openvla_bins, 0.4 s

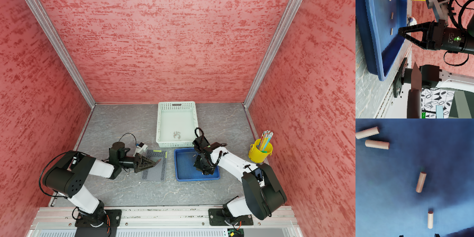R 131 275 874, -5 57 82, 90 38 -20, 24. L -126 233 828, 99 12 8, 14 -65 -75, 10. Camera 888, 0 -64 -77

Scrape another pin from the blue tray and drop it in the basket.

128 129 129 128 128 128 64 128 128 128 128 128 128 0
